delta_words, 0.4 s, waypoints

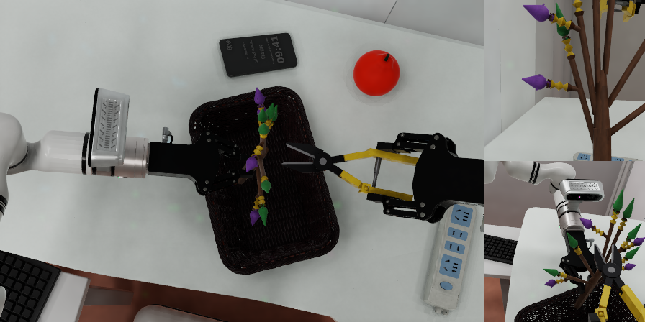R 159 608 139, -68 69 25, 21 -14 97, 50. L 5 784 190, 98 17 -4, -4 -1 -100, 15. Camera 1005, 0 97 24, 100 0 0

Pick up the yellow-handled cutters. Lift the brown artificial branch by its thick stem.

R left 25 up 26 away 15 tipnear 6 tipright 2 close 4 L right 0 close 15
